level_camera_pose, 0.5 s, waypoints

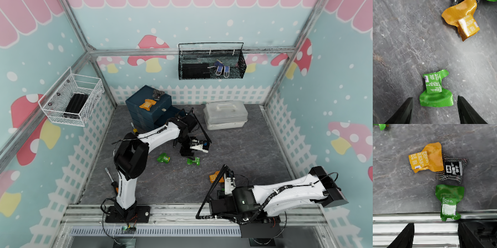R 180 763 194, -1 90 43, 100 2 -2, 57. L 43 772 413, 41 90 -14, -30 -1 -95, 57. Camera 859, 0 78 63, 100 0 0
R545691299499590543600502498057 L511693353541590486470499405057

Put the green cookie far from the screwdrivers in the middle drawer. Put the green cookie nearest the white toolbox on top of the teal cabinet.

R551693296504590543600500491058 L511693353541590486470499405058
